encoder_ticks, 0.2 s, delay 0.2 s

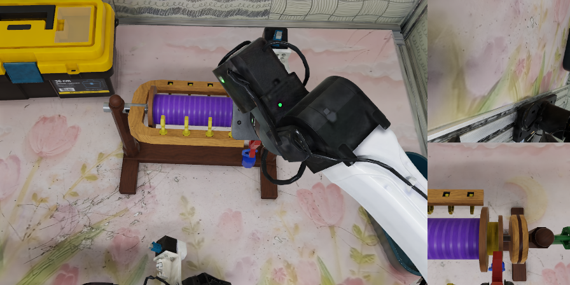R joints 43 91 106 -76 27 38, 313 -114 302, 61 -3 -79, -3 -100 1, 9. L joints -86 78 31 6 -14 -98, 65 -47 76, 27 -70 -66, 22 -62 75, 52. Camera -3 -11 843, 43 -4 -90, -1 -100 4
2536,3079,3250,1184,2353,2475,9,1067,2940,2397,2116,1885,932,52

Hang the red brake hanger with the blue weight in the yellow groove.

2496,3123,3286,1213,2319,2428,0,1067,2940,2397,2116,1885,932,52
